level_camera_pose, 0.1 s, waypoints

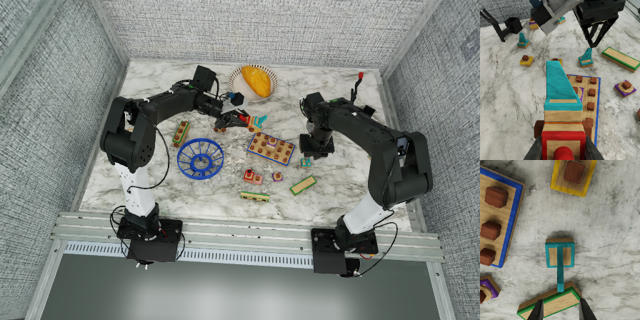R 241 787 421, 1 100 -1, 100 -1 -2, 27. L 19 718 521, 89 45 -10, -18 13 -98, 31. Camera 865, 0 89 46, 100 0 0
R560697355501600499600499498027 L505679380589545490482513402031

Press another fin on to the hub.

R560704357500600500600500498028 L505679380589544489482513403000
